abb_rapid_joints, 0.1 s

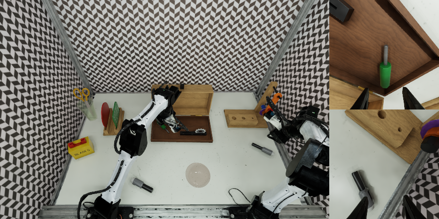R joints -35 96 71 -44 -20 -69, 344 -474 116, 46 9 -89, 56 -80 21, 50. L joints -30 145 141 -81 -8 112, 450 76 73, 12 9 -99, -63 78 -1, 50. Camera -119 57 879, 63 1 -77, 0 -100 -2
T_ROB_R: MoveAbsJ [-35.4,96.0,71.0,-43.8,-19.9,-69.1], vmax, fine, tool0;
T_ROB_R: g_MoveTo 50.0;
T_ROB_L: MoveAbsJ [-29.6,145.2,141.2,-81.3,-8.2,111.5], vmax, fine, tool0;
T_ROB_L: g_MoveTo 49.5;

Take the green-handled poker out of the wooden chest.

T_ROB_R: MoveAbsJ [-32.8,101.7,75.7,-56.3,-7.4,-81.7], vmax, fine, tool0;
T_ROB_R: g_MoveTo 50.4;
T_ROB_L: g_MoveTo 50.3;
